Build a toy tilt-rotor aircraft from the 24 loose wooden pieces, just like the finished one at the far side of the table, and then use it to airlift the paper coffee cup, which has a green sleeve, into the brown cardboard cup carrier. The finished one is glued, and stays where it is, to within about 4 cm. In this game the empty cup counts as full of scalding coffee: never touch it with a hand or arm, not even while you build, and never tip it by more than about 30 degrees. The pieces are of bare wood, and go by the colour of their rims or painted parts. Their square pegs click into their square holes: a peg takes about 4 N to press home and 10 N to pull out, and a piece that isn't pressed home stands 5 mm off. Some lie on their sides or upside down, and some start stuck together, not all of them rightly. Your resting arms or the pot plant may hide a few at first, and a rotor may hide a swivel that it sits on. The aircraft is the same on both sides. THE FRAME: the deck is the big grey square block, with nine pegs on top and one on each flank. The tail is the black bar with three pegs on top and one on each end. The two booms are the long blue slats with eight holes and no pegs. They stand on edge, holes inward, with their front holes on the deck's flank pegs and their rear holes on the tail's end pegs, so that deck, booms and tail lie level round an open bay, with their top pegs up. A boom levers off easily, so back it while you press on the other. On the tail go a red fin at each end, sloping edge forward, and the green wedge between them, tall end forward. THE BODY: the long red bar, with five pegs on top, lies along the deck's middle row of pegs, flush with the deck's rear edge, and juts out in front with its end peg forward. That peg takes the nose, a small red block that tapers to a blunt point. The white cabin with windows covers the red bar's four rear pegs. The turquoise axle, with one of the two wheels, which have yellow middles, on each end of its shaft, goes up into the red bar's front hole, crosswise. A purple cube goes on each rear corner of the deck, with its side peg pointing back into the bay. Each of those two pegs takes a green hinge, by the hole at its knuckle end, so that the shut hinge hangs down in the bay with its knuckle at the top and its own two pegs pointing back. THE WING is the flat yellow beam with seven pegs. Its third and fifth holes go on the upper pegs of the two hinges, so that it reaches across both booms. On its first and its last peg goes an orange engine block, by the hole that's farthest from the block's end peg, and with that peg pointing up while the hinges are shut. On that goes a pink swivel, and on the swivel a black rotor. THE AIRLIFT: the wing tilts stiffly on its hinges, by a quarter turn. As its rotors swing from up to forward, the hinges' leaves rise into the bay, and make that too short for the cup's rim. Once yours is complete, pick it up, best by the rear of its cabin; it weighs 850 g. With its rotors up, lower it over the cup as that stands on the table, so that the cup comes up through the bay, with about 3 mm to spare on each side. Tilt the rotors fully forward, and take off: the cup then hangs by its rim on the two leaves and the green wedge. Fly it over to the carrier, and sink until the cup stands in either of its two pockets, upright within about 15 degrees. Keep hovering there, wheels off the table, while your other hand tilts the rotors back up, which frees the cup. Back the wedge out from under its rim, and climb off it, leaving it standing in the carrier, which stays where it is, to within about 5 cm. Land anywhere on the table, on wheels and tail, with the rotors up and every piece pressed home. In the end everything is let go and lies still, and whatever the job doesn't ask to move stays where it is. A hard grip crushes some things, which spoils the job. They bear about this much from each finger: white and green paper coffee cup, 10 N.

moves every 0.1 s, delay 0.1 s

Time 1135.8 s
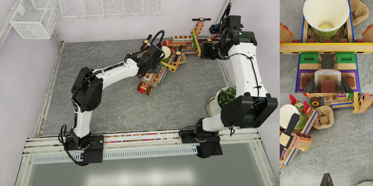C562 R577648380486585550599515502000 L520676388532574559588499453032

L503498502
L503498501
L502500501
L501502500
L501503500
L501503500
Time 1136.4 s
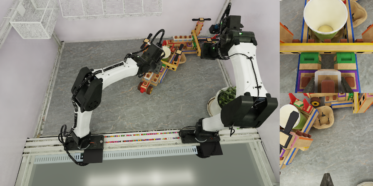C562 R577648380486585550599515502000 L521675389533573560588499453032

L500498501
L499494502
L498491502
L497490502
L496491501
L496492500
L496495499
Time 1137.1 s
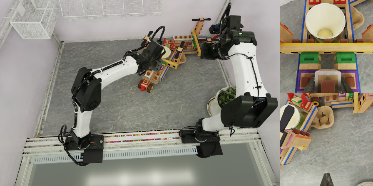C562 R577648380486585550599515502000 L521671390533573560588499453032

L497498499
L497500499
L497501499
L497500499
L498500500
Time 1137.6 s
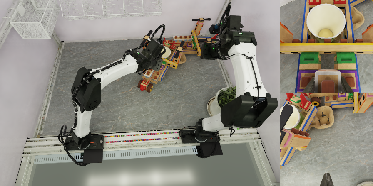C562 R577648380486585550599515502000 L521670389533573560588499453032

hold
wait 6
L500495500
L500492500
L501488499
L502485497
